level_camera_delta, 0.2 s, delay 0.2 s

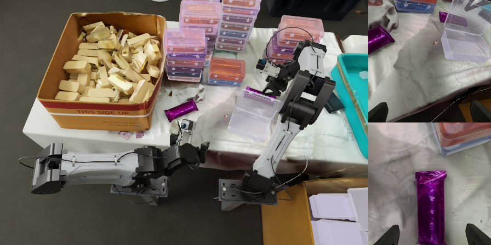R 357 758 568, -38 91 16, 40 1 92, 75. L 50 738 309, 53 51 68, 84 -29 -45, 91. Camera 839, 1 89 46, 100 -1 0

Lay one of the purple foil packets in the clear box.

R499505497498499500501 L500500500500500500501
